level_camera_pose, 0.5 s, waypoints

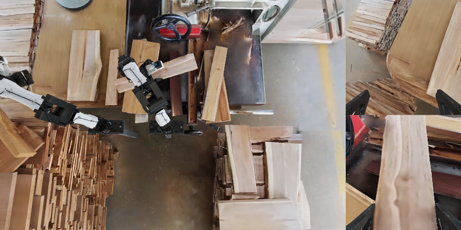R -82 956 413, 69 64 34, 33 14 -93, 82. L -740 828 322, -33 82 47, 91 15 38, 95. Camera 1087, 0 98 17, 100 0 0
R480739353569564534533514407082 L315707330467582547591515538095

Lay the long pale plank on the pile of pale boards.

R530740338577563486481503402042
